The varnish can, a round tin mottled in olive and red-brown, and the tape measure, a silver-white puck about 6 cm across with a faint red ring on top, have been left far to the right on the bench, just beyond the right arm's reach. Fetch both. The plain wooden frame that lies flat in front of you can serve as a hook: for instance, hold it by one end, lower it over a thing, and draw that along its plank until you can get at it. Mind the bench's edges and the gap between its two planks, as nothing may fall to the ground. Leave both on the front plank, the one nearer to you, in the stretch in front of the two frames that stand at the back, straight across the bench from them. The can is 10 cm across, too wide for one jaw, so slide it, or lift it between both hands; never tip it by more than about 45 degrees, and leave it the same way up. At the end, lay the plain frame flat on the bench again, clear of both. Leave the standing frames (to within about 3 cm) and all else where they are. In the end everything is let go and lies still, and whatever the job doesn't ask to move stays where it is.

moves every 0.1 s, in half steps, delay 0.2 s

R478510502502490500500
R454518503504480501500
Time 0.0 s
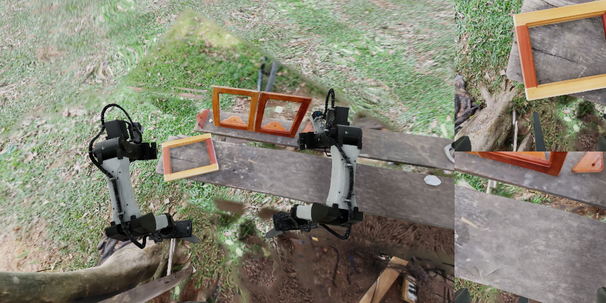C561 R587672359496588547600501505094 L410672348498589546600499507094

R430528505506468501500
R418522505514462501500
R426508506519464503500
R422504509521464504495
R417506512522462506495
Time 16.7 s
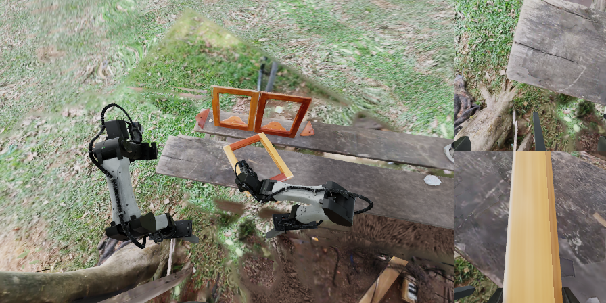C561 R516724342472570566593503537041 L410672348498589546600499507094

R671504535520560457490
R659502533520556456490
R654504528518554454490
R657504523515552452490
R671504523513556453490
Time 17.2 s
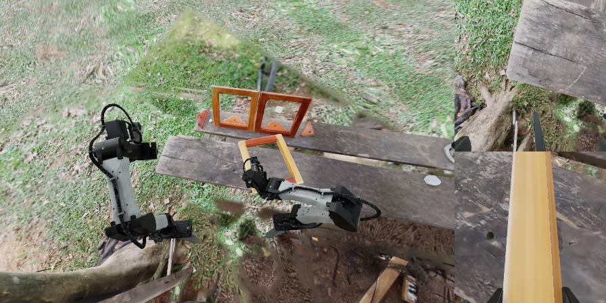C561 R528724346485570570598503519041 L410672348498589546600499507094

R660504519513550453490
R657506513511550449490
R661506510509550449490
R675506510507554452490
R660506505505548452490
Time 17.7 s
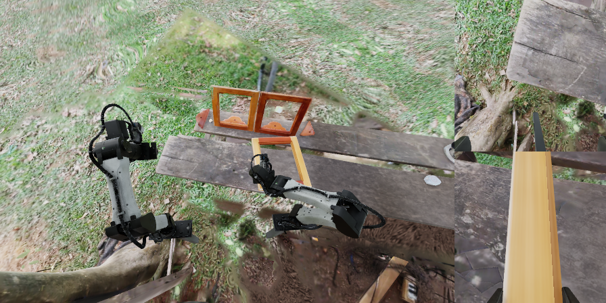C561 R540724350496570572600503503041 L410672348498589546600499507094

R654508497501546451490
R653510493497544450490
R668510495495548452490
R650512488495542450490
R639514482491538453490
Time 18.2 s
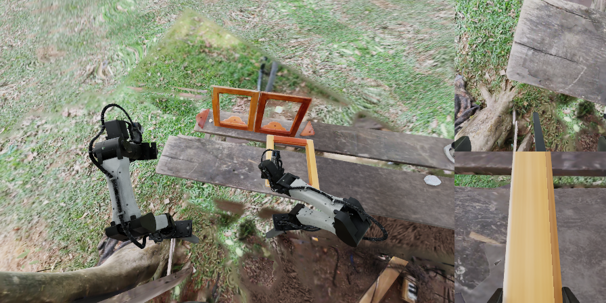C561 R553723354507569572599504486041 L410672348498589546600499507094

R636514474487538454490
R654514473488546458490
R657512470488550458490
R654512463484550460490
R649512458483548463490
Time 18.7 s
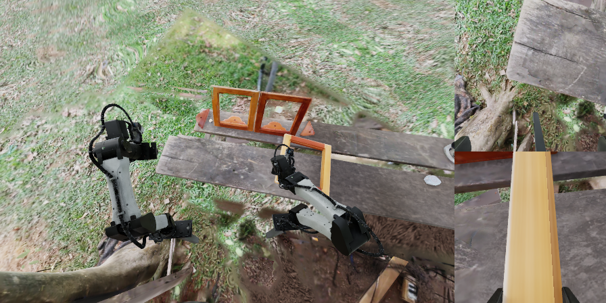C561 R572723357523569569594503465041 L410672348498589546600499507094

R638510456483546463490
R637510452481546465490
R635510452480544469490
R630510455480542471490
R630506457483540473490
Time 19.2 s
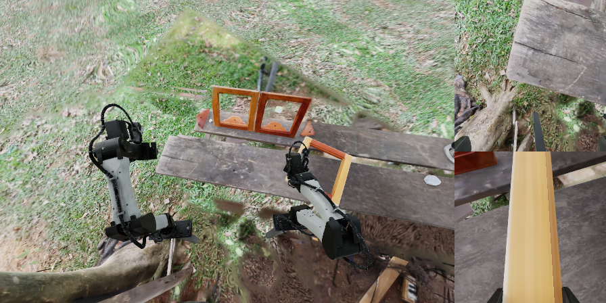C561 R589724356537569562585501448041 L410672348498589546600499507094

R625506462481534475490
R622506465482530479490
R622508467480528479490
R617508474480526481490
R616504480483524483490
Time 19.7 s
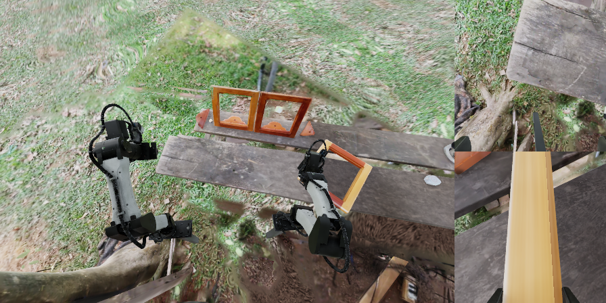C561 R611723354548569554573502432041 L410672348498589546600499507094

R617494486485522485490
R621480494489522484490
R626470499492522481490
R597472498492518481490
R597474494492516481490
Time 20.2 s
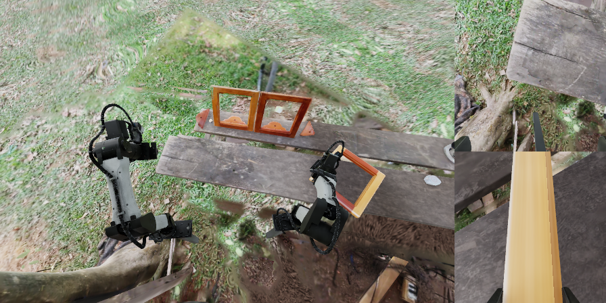C561 R628726352551573547567501426041 L410672348498589546600499507094

R604478491491518483490
R620478490491518485490
R603480487491520483490
R601476487493518483490
R606476488493516483490
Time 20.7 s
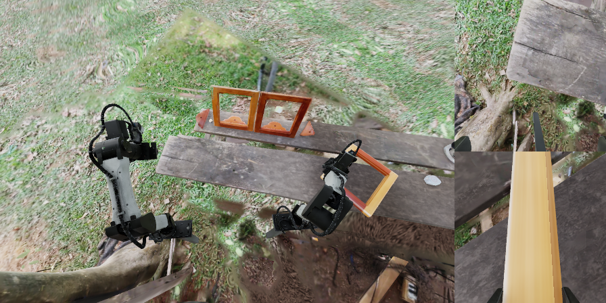C561 R642724353552572546565502424041 L410672348498589546600499507094

R621476492493516485490
R606478488491518485490
R605476486491518483490
R608478488491516485490
R620480488491516485490
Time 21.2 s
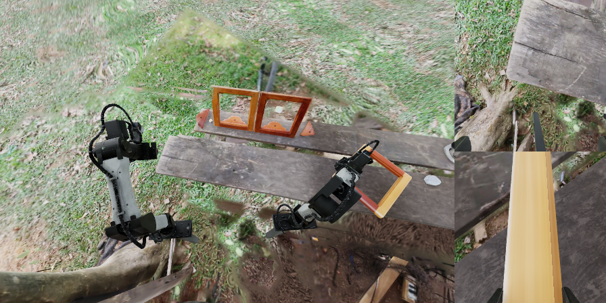C561 R655722352554571545562502422041 L410672348498589546600499507094

R603484483491518485490
R602484479491518485490
R607482482492516487490
R623480485492516487490
R604484480490518488490
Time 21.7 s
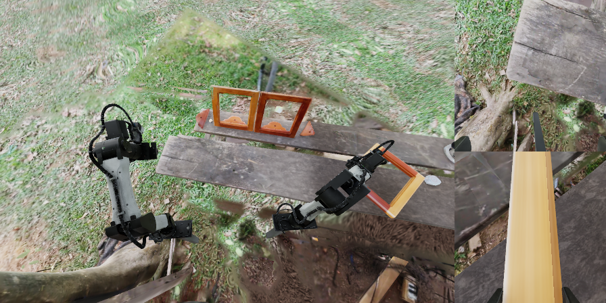C561 R670720353556570545561502421041 L410672348498589546600499507094

R597488476488518490490
R597494476488518492490
R614496477489516494490
R592502472487516494490
R592502470487516496490
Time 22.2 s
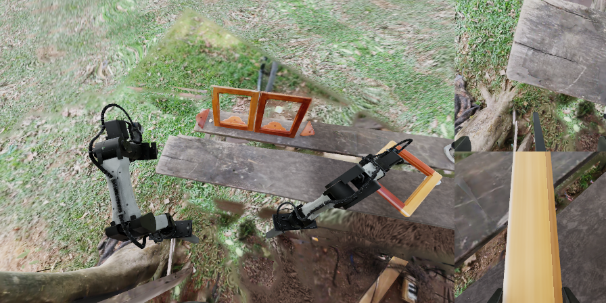C561 R686716354559567545559503419041 L410672348498589546600499507094

R592504472487516498490
R608502478487516498490
R585504476487514498490
R584504472487516498490
R588506471488514500490
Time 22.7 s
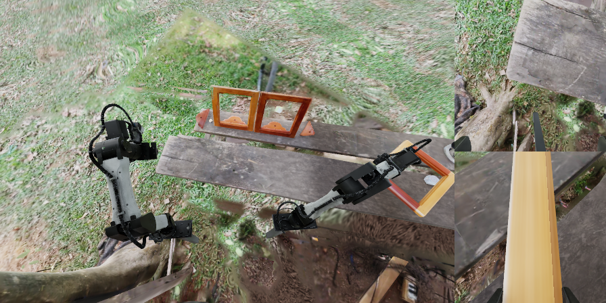C561 R702714354561565545557503418041 L410672348498589546600499507094

R607506474490516500490
R584510472487514498490
R580512469488514500490
R576512469488514502490
R585510474488514500490
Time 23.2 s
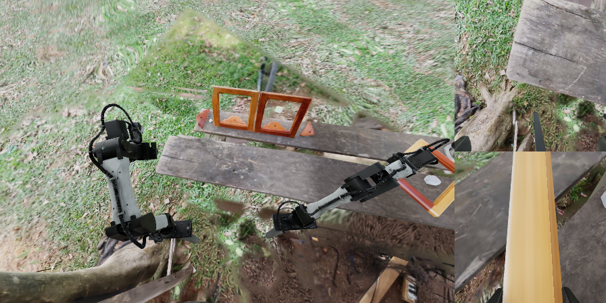C561 R715712354562564545556504417041 L410672348498589546600499507094

R578510471488514500490
R555514469488514500490
R545516471488514502490
R542518472488514502490
R546518473488514500490
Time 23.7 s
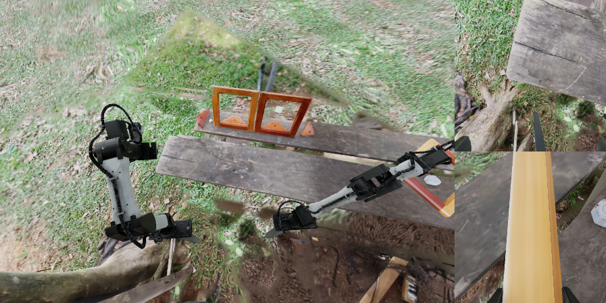C561 R727711353562564544555505416041 L410672348498589546600499507094

R543518471488514500490
R541518470488514500490
R541516470488514500490
R541516470488514500490
R539516470487514498490
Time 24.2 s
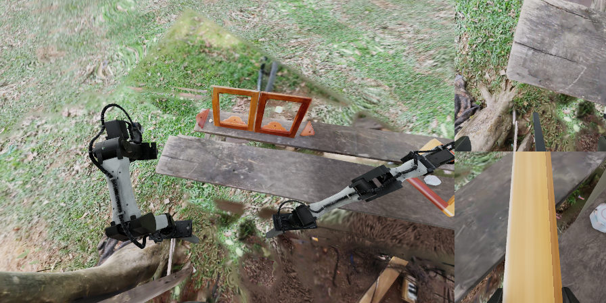C561 R731711354562565544554506416041 L410672348498589546600499507094

R531520470488514500490
R523520469488512500490
R520522468488512500490
R523520469487512498490
R523518469487514498490
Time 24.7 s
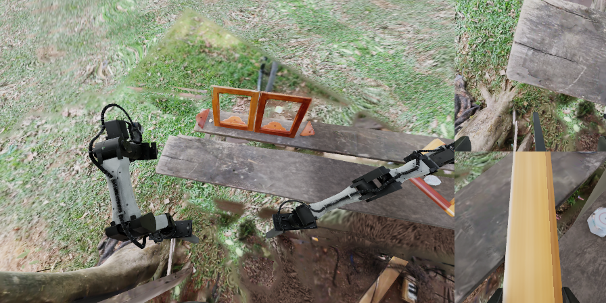C561 R734710354561565544554506416041 L410672348498589546600499507094

R525518469487514496490
R521516472489512498490
R517512472489512498490
R514506477491512498490
R509498484493510497490
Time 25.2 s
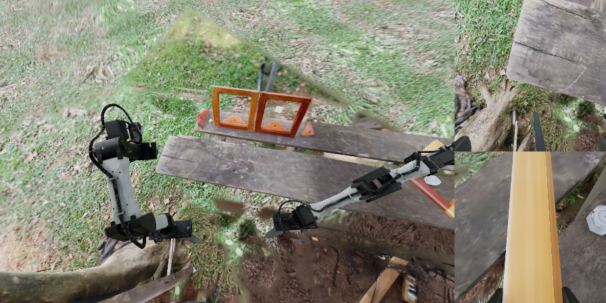C561 R735713353561566543554505416041 L410672348498589546600499507094

R506494491495506497490
R504494497
R500496502
hold
R499502504
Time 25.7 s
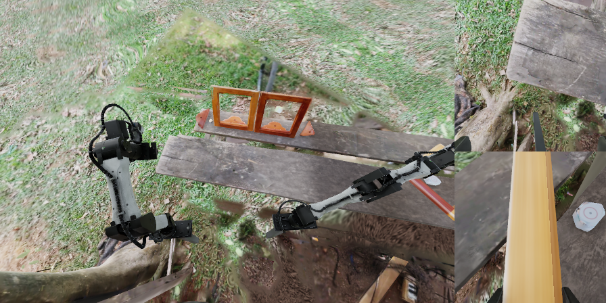C561 R737713350564567538550501413041 L410672348498589546600499507094

R497502505
R500522512
R504544520
R509572527500500498490
R513596536
R509598539
R507598539
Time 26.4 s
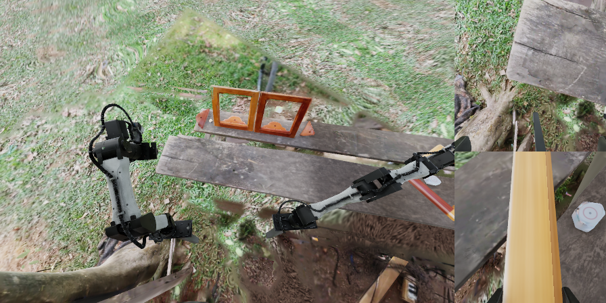C561 R738716350565567537549500413041 L410672348498589546600499507094

R509582535
R511564528503502495490
R514538520505502493490
R510532512505504493490
R508530511505504493490
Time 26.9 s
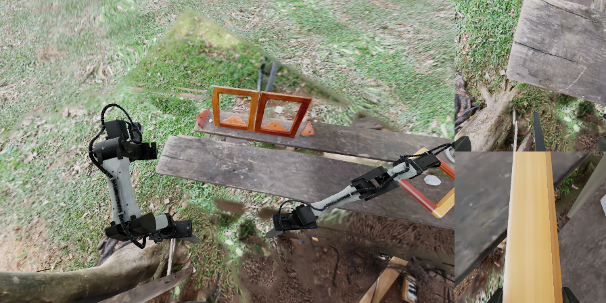C561 R738733356562569537551500414041 L410672348498589546600499507094

R506534509505504495490
R504540509506502497490
R500538510
R498540511
R498538509
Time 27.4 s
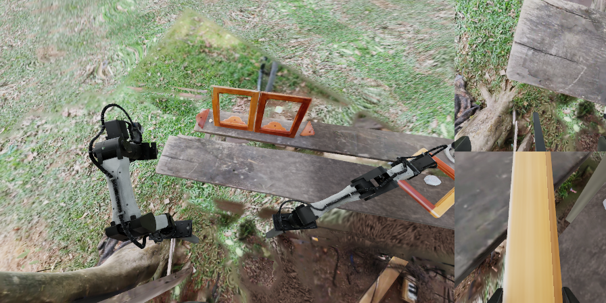C561 R739736356564567537551499414041 L410672348498589546600499507094

R498538511
R498538511
R498534509
R496528509
R496524509
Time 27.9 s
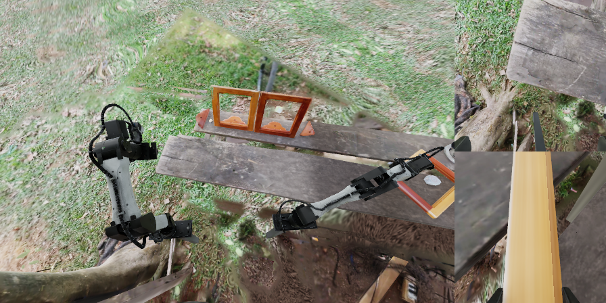C561 R740739356564567537551499414041 L410672348498589546600499507094

R496520509
R498518509
R496520509
R496518509
R495512507
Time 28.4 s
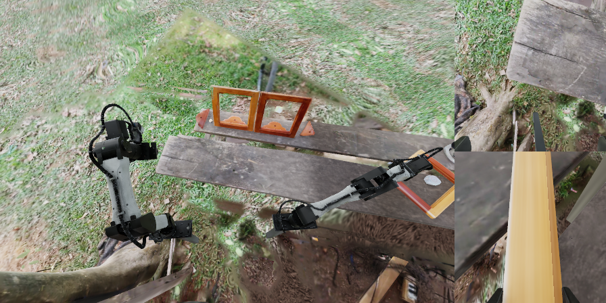C561 R740740356565567537551499414041 L410672348498589546600499507094

R499504506
R502498502
R504494499
R502496500
R502496498
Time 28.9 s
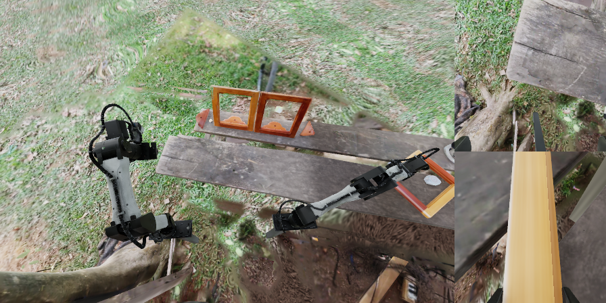C561 R739743358564566538550500414041 L410672348498589546600499507094

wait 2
R493500493500500502490
R486504488501500504490
R472508483501500506490
R464502480503500507490
R450482475505500507490
R434484466504498511490
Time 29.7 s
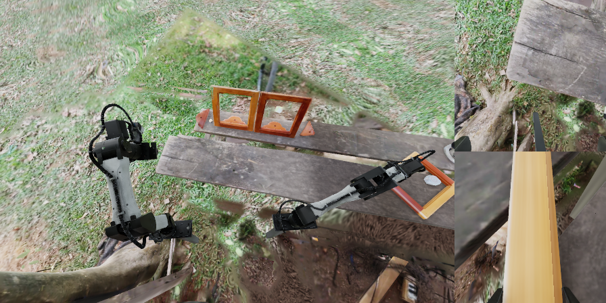C561 R737748357564567538550500414041 L410672348498589546600499507094

R420486456505500513490
R413488447505500513490
R403492449503500514490
R399494452503500516490
R420494462503502516490
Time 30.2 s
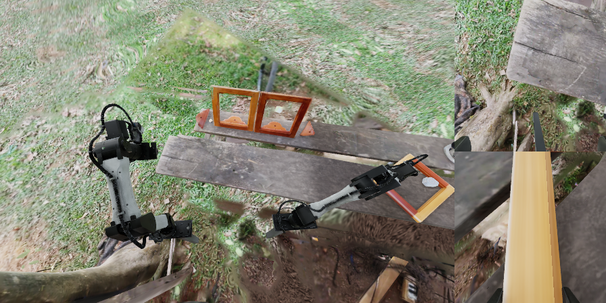C561 R728748353565565539551501414041 L410672348498589546600499507094

R414494475503500516490
R406496485503498516490
R390498490501498516490
R385498495501496516490
R383500504501496516490
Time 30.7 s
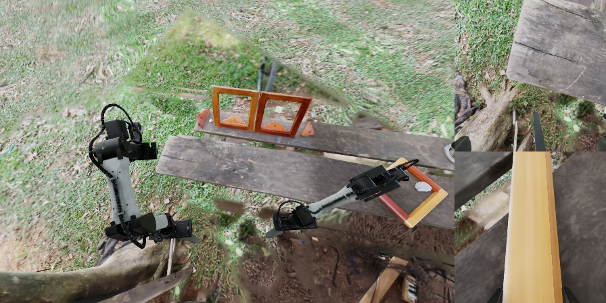C561 R713748346564566540552501415041 L410672348498589546600499507094

R379502508501494516490
R407500505501496516490
R407502503501498516490
R403504502501498514490
R382506502501496514490
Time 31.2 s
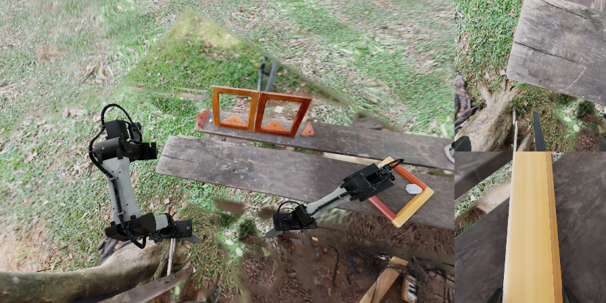C561 R697748347562567541555501416041 L410672348498589546600499507094

R405504504501496514490
R407504503501496514490
R403506504501496514490
R384508501499496514490
R405508502499496514490
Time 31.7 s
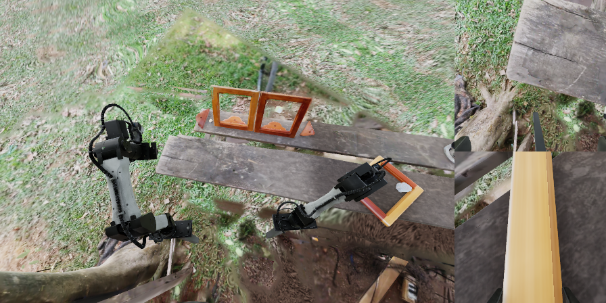C561 R683748348561567543557501418041 L410672348498589546600499507094

R409508503499496514490
R405510502499496514490
R386510501497496515490
R404510500497496515490
R408512499496496513490
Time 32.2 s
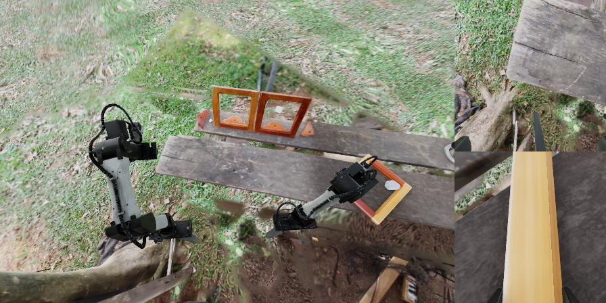C561 R668747350559568544559501420041 L410672348498589546600499507094

R406514495494498513490
R389516494492498512490
R409514493494498513490
R413516490494498511490
R412518486492500510490
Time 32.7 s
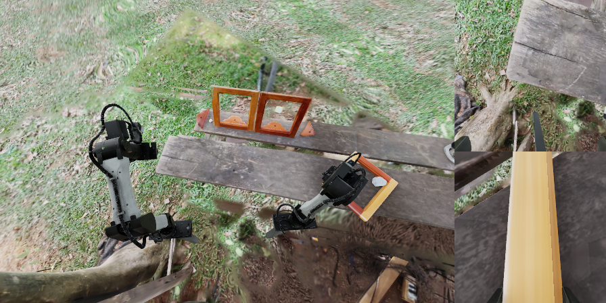C561 R654747353556569546563501422041 L410672348498589546600499507094

R393522485490500510490
R415520483490500510490
R421520478488502510490
R420522472485502509490
R402526468483502507490
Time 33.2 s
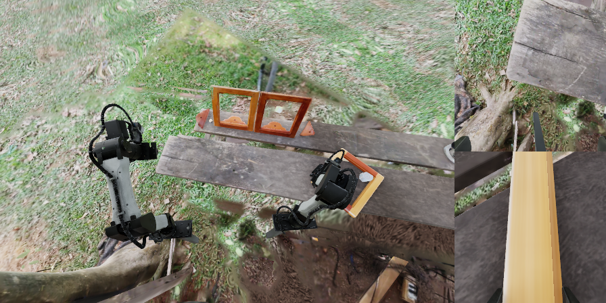C561 R637747357553569550567502426041 L410672348498589546600499507094

R393528463479498506490
R398528458478500502490
R410528452476504501490
R416532443473504499490
R423532435473504495490
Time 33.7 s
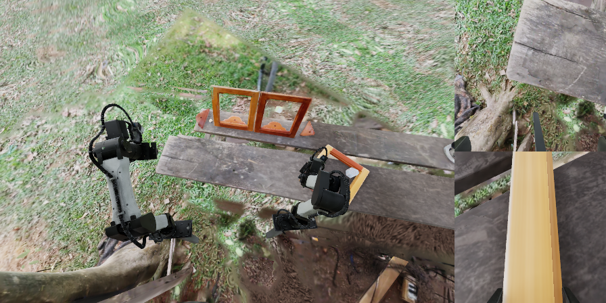C561 R620746360549568554572503431041 L410672348498589546600499507094

R432534429472504493490
R435534425470502489490
R439532422471498485490
R450530420471498485490
R454530417470496481490
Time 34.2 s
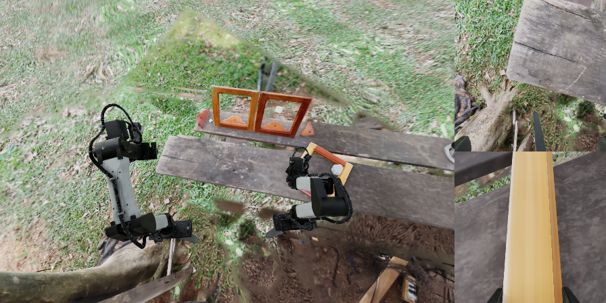C561 R598746362542569559580503440041 L410672348498589546600499507094

R458528416471494477490
R466528417471496475490
R469524420472494473490
R471520424476494470490
R479518431476494470490
